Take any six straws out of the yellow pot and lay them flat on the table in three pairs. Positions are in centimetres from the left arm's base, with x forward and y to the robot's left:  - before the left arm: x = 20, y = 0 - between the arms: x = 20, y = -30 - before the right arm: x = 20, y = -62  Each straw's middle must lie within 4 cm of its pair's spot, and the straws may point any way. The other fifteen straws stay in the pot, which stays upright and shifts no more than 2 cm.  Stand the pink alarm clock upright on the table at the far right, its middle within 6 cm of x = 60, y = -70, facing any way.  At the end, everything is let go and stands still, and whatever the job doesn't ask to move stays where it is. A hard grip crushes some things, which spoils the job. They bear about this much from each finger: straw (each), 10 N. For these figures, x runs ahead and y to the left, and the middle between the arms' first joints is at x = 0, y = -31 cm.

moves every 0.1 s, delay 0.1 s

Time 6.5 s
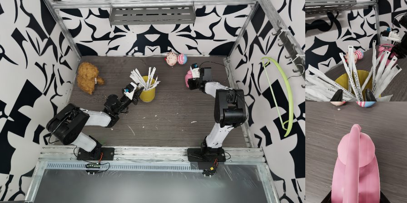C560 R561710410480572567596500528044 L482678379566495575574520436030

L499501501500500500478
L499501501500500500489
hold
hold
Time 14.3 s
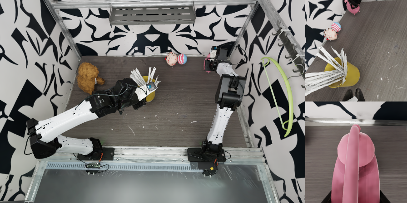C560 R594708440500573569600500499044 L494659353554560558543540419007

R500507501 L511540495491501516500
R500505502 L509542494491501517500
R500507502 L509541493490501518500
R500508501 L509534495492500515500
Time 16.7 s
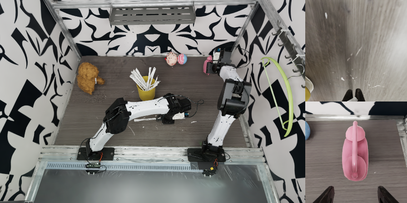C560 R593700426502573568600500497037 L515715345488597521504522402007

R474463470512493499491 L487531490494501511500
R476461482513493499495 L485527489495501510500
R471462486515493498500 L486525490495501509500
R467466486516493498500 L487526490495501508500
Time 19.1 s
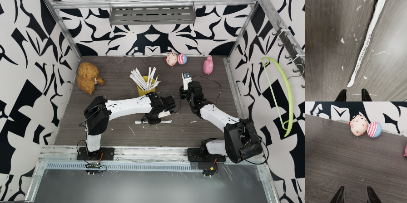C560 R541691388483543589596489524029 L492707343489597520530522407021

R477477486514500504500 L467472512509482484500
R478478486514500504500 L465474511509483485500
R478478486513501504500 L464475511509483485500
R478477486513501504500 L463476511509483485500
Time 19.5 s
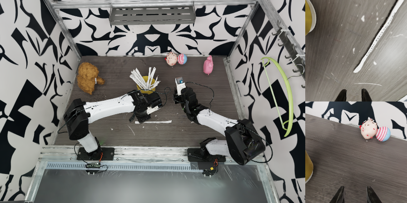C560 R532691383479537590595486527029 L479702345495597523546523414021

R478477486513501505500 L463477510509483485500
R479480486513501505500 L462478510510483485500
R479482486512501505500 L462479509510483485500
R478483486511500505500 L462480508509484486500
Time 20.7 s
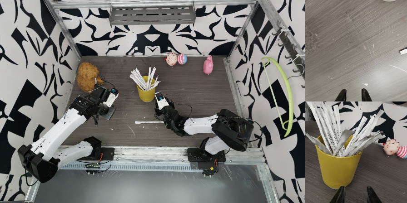C560 R505689367467517593591479536029 L437690349508590544588514454021

R477477491511499506500 L467486501510490490500
R475475494511499506500 L469485500510491490500
R476472497512499508500 L473487499510492491500
R477474498511499507500 L475487500510493492500
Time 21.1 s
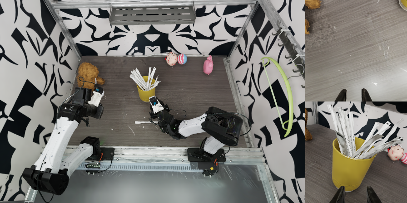C560 R497689364465511593590476537029 L424687349508586550596508472021

R480476500510499506500 L481488500510495493500
R483475502509499507500 L486488501509498494500
R485476503508499507500 L490489501509499495500
R487479502507499506500 L493490502508500496500
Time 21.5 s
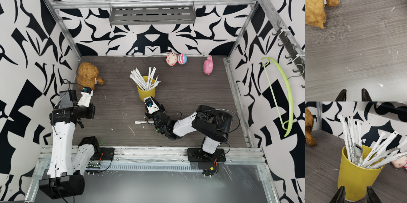C560 R492688365463505593589474537029 L416686348508583555598503482021

R489480501506499505500 L496490502508501498500
R490481502506499505500 L497490502508500498500
R491482503506499505500 L495490502508499499500
R491483505505499505500 L493490502508498499500
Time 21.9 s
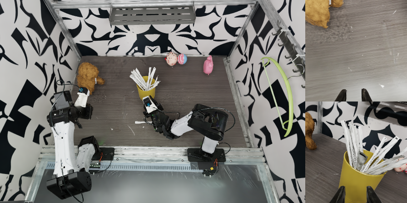C560 R491687366463502593589473536029 L414685348509581557599500484021

R492484506505499504500 L493490502508498499500
R492483506505499505500 L495491502507499499500
R494484504504498504500 L498491502507500500500
R495485502504498504500 L500492502506501500500
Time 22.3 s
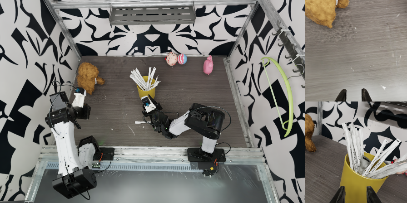C560 R489687367463500593589473536029 L412684347508580559599499487021

R495484501503498504500 L501492503506501500500
R495484501503499504500 L500492503506501501500
R496486501503499504500 L500492503506501501500
R497487501503499504500 L499492503506501501500
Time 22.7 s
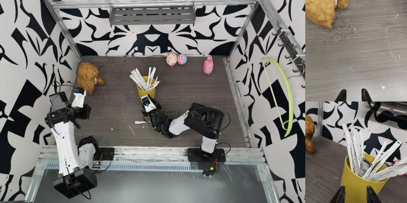C560 R489685367462498593589473536029 L412684347509580559599499487021

R498490500502499503500 L499493503505500501500
R499494500 L499495503504500501500
R499496500 L500496503503500501500
R500497500 L500497503
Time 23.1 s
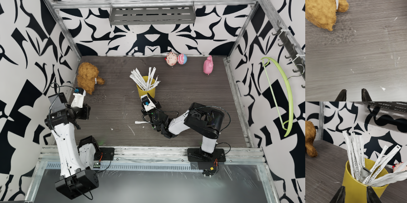C560 R488683367461496592590475536029 L412683348509578562599500486021

L500498502
hold
hold
hold
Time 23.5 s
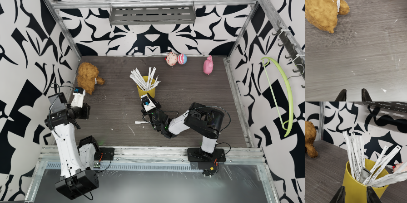C560 R488683367461496592590475536029 L412682348508577563599500486021

hold
R504498497500498500500
R507498495501496499500
R509499495501494498500
R510503496501492496500
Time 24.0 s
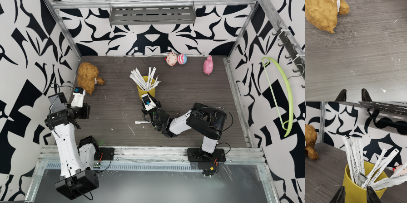C560 R489680367459494591589476538029 L412682348509577563599500487021

R507504499502490495500
R504504500502489495500
R499504502501489495500
R496504504501490496500
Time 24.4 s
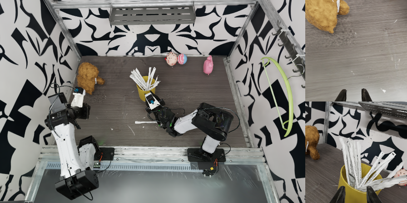C560 R492679369453492588586473544029 L412682348509577563599500487021

R492506505500492496500
R490509506499494496500
R489509505499496496500
R489511506498497496500
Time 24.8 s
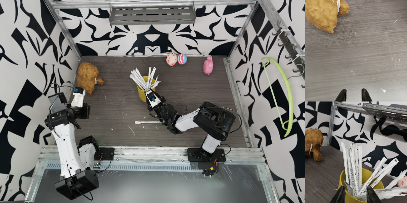C560 R491676371448490585583473548029 L412682348508577563599500487021

R491515507497499495500
R492516507497499495500
R492516507497499495500
R493517507497499495500
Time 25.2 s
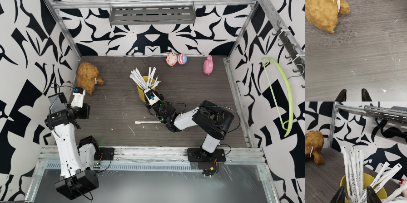C560 R489676373447490584583472549029 L412682348508577563599500487021

R494517505497500496500
R495517503497500496500
R496516501497500496500
R497515501497500496500
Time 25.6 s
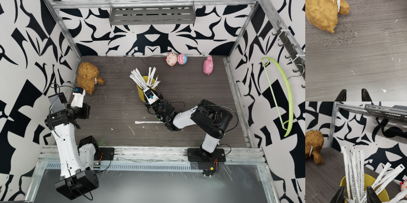C560 R488676374447491584583472549029 L412682348508577563599500487021

R497514501497500496500
R497514501497500496500
R498513501498500497500
R499510501
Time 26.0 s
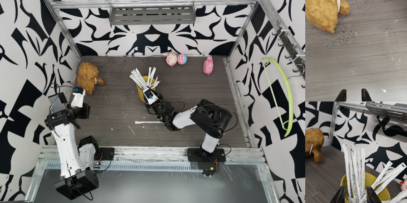C560 R488679374447493584582471549029 L412682348508577563599500487021

R500505500
hold
hold
hold
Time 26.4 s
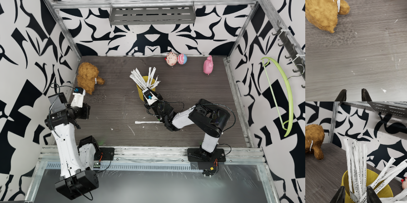C560 R488680374447494584582470550029 L412682348508577563599500487021

hold
R501499500
R502500500 L500501500500501500500
R501500500500500500478
R501499500500500500478
R501500500500500500490
hold
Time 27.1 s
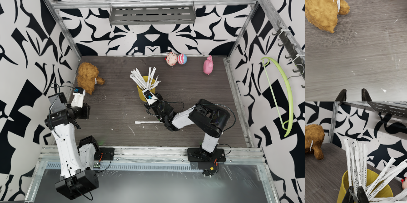C560 R488680374447494584582470550006 L412682348508577563599500487021

hold
hold
hold
hold
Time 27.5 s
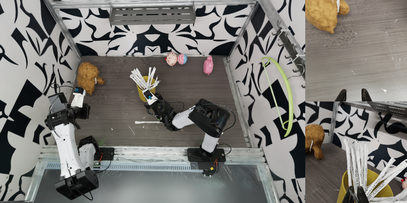C560 R488680374447494584582470550006 L412682348508577563599501486021

hold
hold
hold
hold
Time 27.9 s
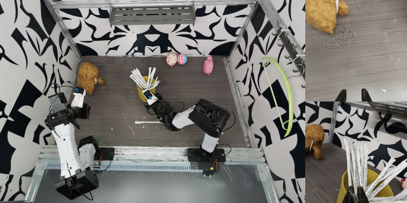C560 R488680374447494584582470550006 L412682348509577563599500485021

R498493496499499500500
R495487493497498500500
R497480492495498500500
R497475491494499501500
R497474491494499500500
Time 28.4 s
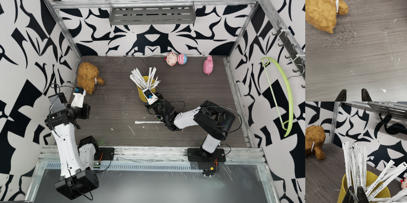C560 R488675372445496584581471551006 L412683348509577563599500486021

R497476491494499500500
R499480490495500499500
R500481489496501498500
R500481486499501498500
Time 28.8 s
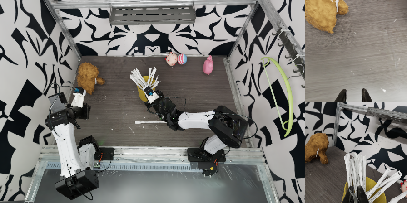C560 R488667369444498583580473553006 L412683348509577563599500486021

R500479485501502499500
R501477485504502500500 L508499503503504500509
R501476485505503499500 L517498506505508500509
R502473485505503499500 L530496512510514501505
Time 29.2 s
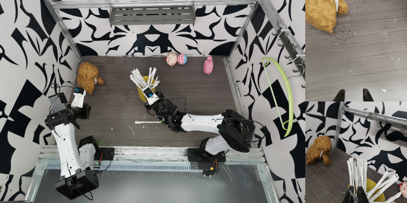C560 R488662363444496583580472553006 L414684348511577563599500483029

R503472485505503499500 L539491517514517501500
R503469485504502500500 L541489520517517501500
R503468486502502500500 L539487522518515501500
R501475490 L524487519515508501500
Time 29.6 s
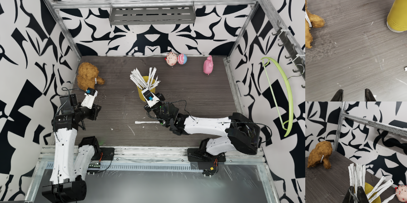C560 R489654357444492582580470552006 L429684351527570566591502459029

R502472487 L524485520516507500500
R502470483500503498500 L526483522518508500500
R502473485500502498500 L524485518516507500500
R504467483 L527483519517508500500
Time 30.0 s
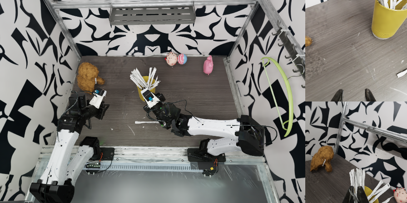C560 R488646352443491582580471552006 L439684354538563568584507447029

R505467483499503497500 L530481520518509500500
R503472483499503497500 L527483519517508500500
R505479486497502495500 L531484519517509500500
R506491489494502492500 L534483520518510499500
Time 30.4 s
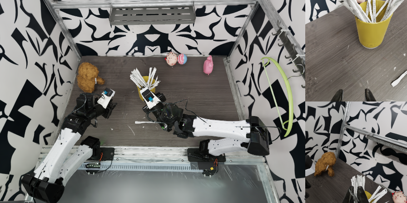C560 R489636346444491582580471552006 L448683357546556569578513438029

R505497491493502492500 L531482518517509499500
R509504492490501491500 L534481518519510499500
R513512493488501489500 L536479519521510499500
R514513495489501489500 L533479516519510499500
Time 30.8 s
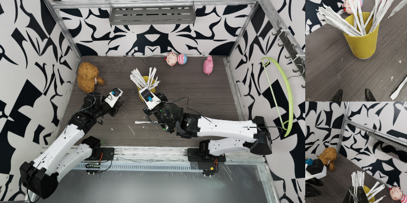C560 R491637344443502582578468554006 L459683360555549568568520430029

R519521499488502488500 L534479517519510498500
R525530503487503486500 L536477517521511498500
R525530504487503486500 L535477514520511497500
R527532505487503486500 L537478513520511497500
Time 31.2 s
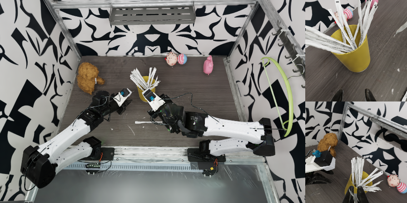C560 R497644344446518583575464556006 L470684363563543565559528424029

R526534505486502485500 L536477514520511496500
R525533505487501486500 L535479512519512496500
R527534504486501486500 L532479511518511496500
R528535503486501486500 L531478510518511496500
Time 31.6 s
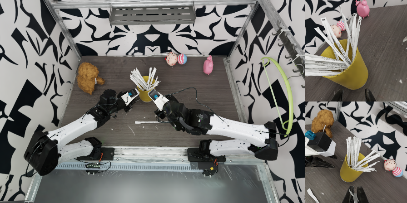C560 R505653346453534581571461558006 L479684367569537562550536422029

R526534502486501486500 L528478509516510496500
R527537502485501485500 L525478509515509496500
R528540502484501484500 L523475509515508495500
R526535501485501486500 L521473508514507495500
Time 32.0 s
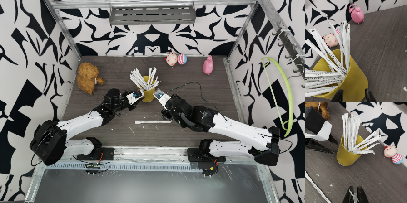C560 R513663349461550577568460561006 L485687369574533558543543420029

R527536500484500485500 L517472506512505495500
R529538499483500484500 L513472504510504495500
R525533499486500485500 L510474503509502495500
R523532497485499485500 L509477503507502495500
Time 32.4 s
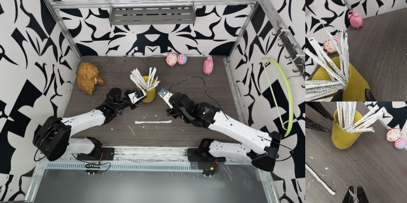C560 R522671351471564571567461563006 L487685370577529557541546421029

R520530497485499486500 L508479503506501496500
R520528497486499486500 L508480502506501496500
R514519496490498490500 L506483502505501497500
R512514496491498492500 L503489502504500498500
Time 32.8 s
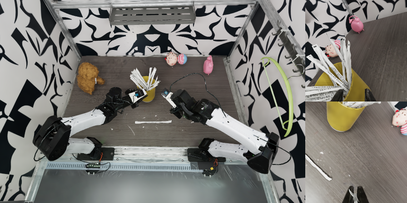C560 R528679352479575563563462567006 L489681370578525557541548422029

R511512497491499493500 L501495502
R512512498491499492500 L500498501
R510510497492499493500
R507506497494499495500
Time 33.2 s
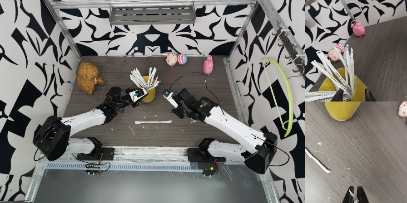C560 R531683352484580557562463570006 L489679370579523557541549423029

R506504498495499495500
R507504499494499495500
R508504499494500495500
R506502499495499496500
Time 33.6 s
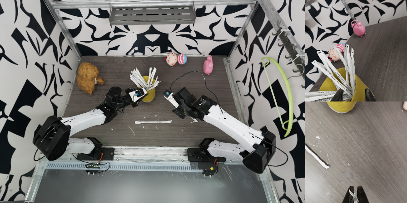C560 R533685352487583554561464571006 L489679370579523558542549424029

R503500498496499497500
R502498498497499497500
R501497498498499498500
R501497498
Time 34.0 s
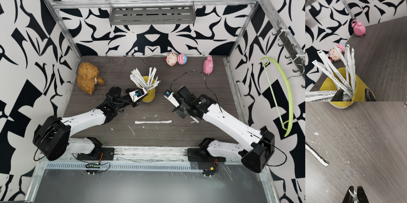C560 R533685352488584552560465571006 L489679370578523558542549424029

R501497498
R501497498
R501499498
hold
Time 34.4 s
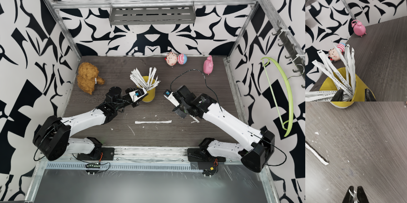C560 R534684352488585551560465572006 L489679370578523558542549424029

hold
hold
hold
hold
